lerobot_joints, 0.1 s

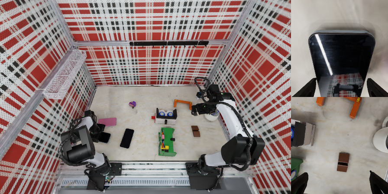R joints -4 83 80 -70 -3 -12, 306 -314 197, 27 4 -96, 15 -99 0, 96. L joints 23 86 44 -47 0 -55, 210 393 25, 1 0 -100, 98 -21 1, 83. Camera -122 51 885, 63 0 -77, 0 -100 0
{"right_j1.pos": -4.0, "right_j2.pos": 83.0, "right_j3.pos": 79.6, "right_j4.pos": -70.2, "right_j5.pos": -3.4, "right_j6.pos": -11.9, "right_grip.pos": 100, "left_j1.pos": 23.0, "left_j2.pos": 86.2, "left_j3.pos": 44.0, "left_j4.pos": -47.0, "left_j5.pos": 0.2, "left_j6.pos": -54.9, "left_grip.pos": 86}

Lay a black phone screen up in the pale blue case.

{"right_j1.pos": -4.0, "right_j2.pos": 83.0, "right_j3.pos": 79.6, "right_j4.pos": -70.2, "right_j5.pos": -3.4, "right_j6.pos": -11.9, "right_grip.pos": 100, "left_j1.pos": 22.9, "left_j2.pos": 85.0, "left_j3.pos": 45.3, "left_j4.pos": -49.4, "left_j5.pos": 0.2, "left_j6.pos": -55.0, "left_grip.pos": 85}
